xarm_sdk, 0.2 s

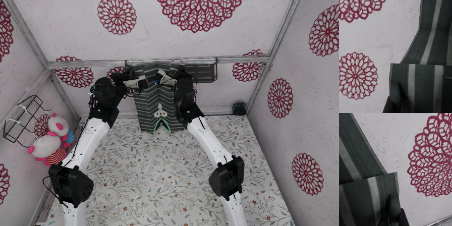R 606 -108 465, 97 -8 23, -24 -23 94, 11. L 606 112 467, 91 -36 21, 12 -25 -96, 11. Camera -61 -44 887, 69 -1 -72, -3 -100 -2
right.set_servo_cartesian([605.9, -108.3, 464.9, 76.4, -14.1, 88.8])
right.set_gripper_position(105)
left.set_servo_cartesian([606.2, 111.6, 466.6, -77.9, -10.5, -114.1])
left.set_gripper_position(104)

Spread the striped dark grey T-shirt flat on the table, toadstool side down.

right.set_servo_cartesian([606.3, -107.1, 463.0, 76.6, -14.3, 88.8])
right.set_gripper_position(0)
left.set_servo_cartesian([606.2, 112.6, 467.4, -77.7, -10.7, -114.0])
left.set_gripper_position(0)
